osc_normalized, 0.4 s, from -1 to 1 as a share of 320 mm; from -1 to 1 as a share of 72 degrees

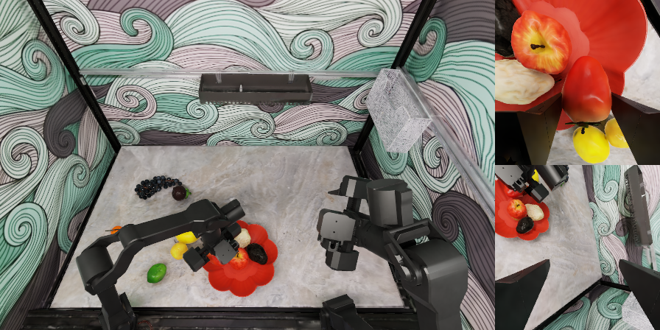R 164 -242 381, 70 29 -65, 71 -19 68, 86. L 198 46 77, 0 0 -100, -69 73 0, 52. Camera -128 -56 894, 65 0 -76, -1 -100 0

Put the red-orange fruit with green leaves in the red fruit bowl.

[0.000, 0.000, 0.000, 0.000, 0.000, 0.000, -0.99, 0.000, -0.002, -0.053, 0.000, 0.000, 0.000, 0.61]
